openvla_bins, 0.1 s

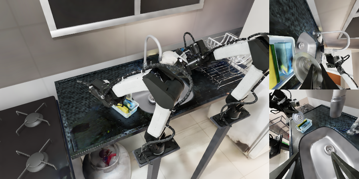R 217 -95 1041, -88 41 23, 0 -49 87, 82. L -46 -10 949, 36 -31 88, 26 -87 -42, 17. Camera 794, 0 -73 -69

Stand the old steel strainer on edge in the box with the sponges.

135 125 130 127 136 127 221 128 128 128 128 128 128 6
